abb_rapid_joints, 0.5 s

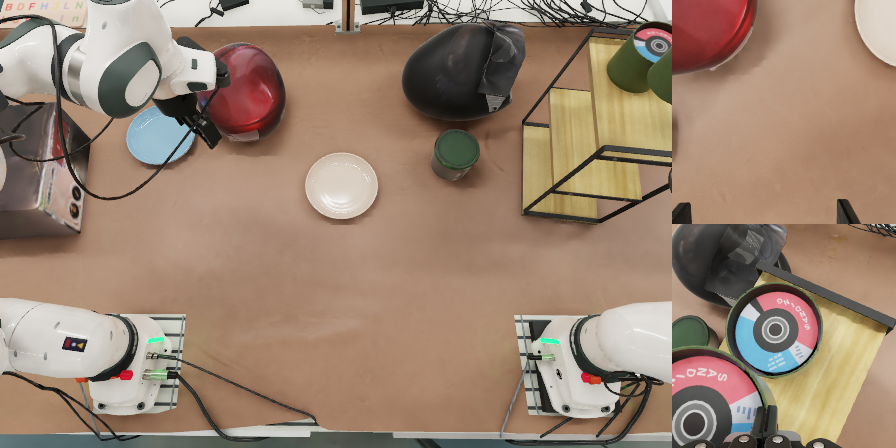R joints 2 -32 -18 -118 8 103 -34, 442 -617 522, 31 22 -92, 34 -93 -11, 3. L joints -8 -16 -16 -133 -4 117 17, 416 324 301, 0 0 -100, -64 -77 0, 88. Camera -37 23 1038, 32 1 -95, 0 -100 -2
T_ROB_R: MoveAbsJ [2.3,-32.0,-17.7,-118.5,7.8,103.4,-33.7], vmax, fine, tool0;
T_ROB_R: g_MoveTo 3.2;
T_ROB_L: MoveAbsJ [-7.9,-16.0,-16.3,-132.9,-4.4,116.9,17.4], vmax, fine, tool0;
T_ROB_L: g_MoveTo 88.2;

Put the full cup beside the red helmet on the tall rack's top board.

T_ROB_R: MoveAbsJ [-0.1,-37.5,-18.5,-127.4,5.5,108.9,-36.2], vmax, fine, tool0;
T_ROB_R: g_MoveTo 0.2;
T_ROB_L: g_MoveTo 88.6;
